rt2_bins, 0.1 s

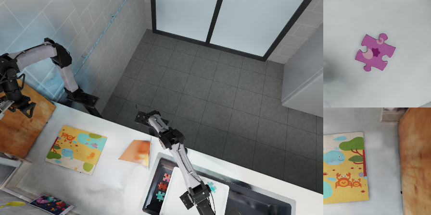R 275 -295 500, 47 1 -88, -1 -100 -2, 92. L 333 602 248, 3 3 -100, 82 -57 1, 73. Camera 392 458 1323, -41 -15 -90, -34 94 0

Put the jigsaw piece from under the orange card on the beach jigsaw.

0 128 128 128 128 128 128 0 128 128 129 128 128 128 51
